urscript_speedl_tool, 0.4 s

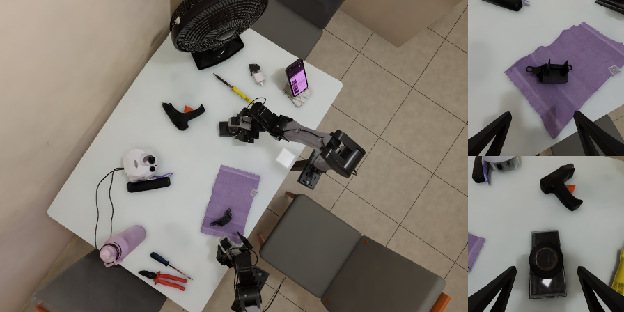R 17 1159 180, -70 71 3, 5 1 100, 92. L -22 1153 -296, -37 76 54, 83 1 56, 92. Camera 1227, 0 100 5, 100 0 0

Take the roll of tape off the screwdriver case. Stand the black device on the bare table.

speedl(in_tool([-0.017, -0.004, 0.019, 0.03, 0.04, -0.03]), a=5) # right
rq_move(0) # right
speedl(in_tool([-0.018, 0.007, 0.029, -0.02, -0.01, 0.04]), a=5) # left
rq_move(0) # left
